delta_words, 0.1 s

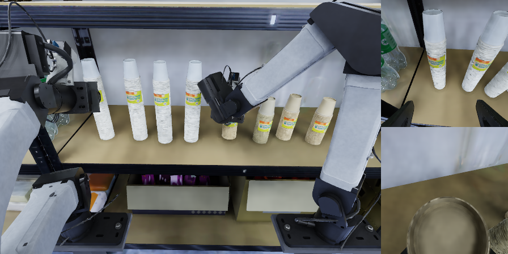R 144 320 621, 33 39 86, 94 -2 -35, 51. L -270 209 467, -7 39 92, 100 0 7, 78. Camera 430, 0 53 84, 100 -1 0

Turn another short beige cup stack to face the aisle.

R right 4 up 3 near 1 tipaway 4 cw 5 tipleft 1 close 4 L right 0 tipaway 0 open 1
